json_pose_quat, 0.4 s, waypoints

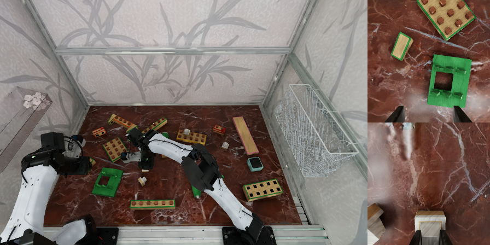R 299 134 34, 0 25 -97, 100 1 0, 19. L 230 355 171, 42 0 -91, 0 -100 0, 49. Camera -130 -57 876, 64 0 -77, 0 -100 -1
{"right": {"position": [0.299, 0.134, 0.034], "rotation": [0.090, -0.696, -0.706, -0.089], "gripper": 0.019}, "left": {"position": [0.230, 0.355, 0.171], "rotation": [0.001, 0.977, 0.000, 0.213], "gripper": 0.049}}

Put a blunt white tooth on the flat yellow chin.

{"right": {"position": [0.298, 0.127, 0.058], "rotation": [0.088, -0.704, -0.700, -0.081], "gripper": 0.017}, "left": {"position": [0.230, 0.355, 0.170]}}
